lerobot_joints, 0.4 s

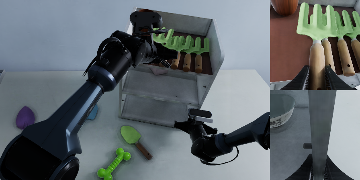R joints 47 114 -39 73 -56 -22, 364 -161 68, 87 -23 -43, -25 -97 1, 11. L joints -35 89 -95 2 45 -15, 387 52 383, 73 -42 -54, -40 -90 16, 21. Camera -111 182 728, 70 -12 -71, -9 -99 8
{"right_j1.pos": 47.5, "right_j2.pos": 114.1, "right_j3.pos": -38.8, "right_j4.pos": 72.9, "right_j5.pos": -55.8, "right_j6.pos": -21.5, "right_grip.pos": 11, "left_j1.pos": -35.4, "left_j2.pos": 89.4, "left_j3.pos": -94.9, "left_j4.pos": 2.3, "left_j5.pos": 44.7, "left_j6.pos": -15.4, "left_grip.pos": 21}

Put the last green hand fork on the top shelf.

{"right_j1.pos": 47.5, "right_j2.pos": 114.1, "right_j3.pos": -38.8, "right_j4.pos": 72.9, "right_j5.pos": -55.8, "right_j6.pos": -21.5, "right_grip.pos": 0, "left_j1.pos": -33.6, "left_j2.pos": 97.0, "left_j3.pos": -97.8, "left_j4.pos": 2.1, "left_j5.pos": 41.6, "left_j6.pos": -14.2, "left_grip.pos": 0}
